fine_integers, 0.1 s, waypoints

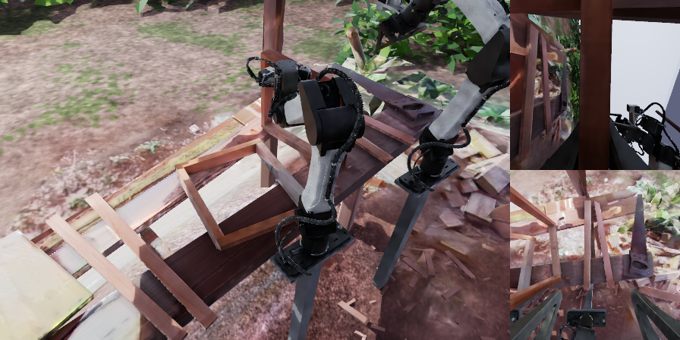R 273 -273 312, 46 1 -89, 2 -100 0, 94. L 361 -26 250, 51 -86 -5, 3 -4 100, 26. Camera -363 667 814, 59 -42 -69, -58 -82 0
27335,-27271,31224,-30491,-350,-7502,9400,36060,-2635,24979,15748,4344,4036,2589

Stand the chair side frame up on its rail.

27327,-27267,31237,-30487,-343,-7507,9400,36085,-2552,24569,15893,4451,3974,0
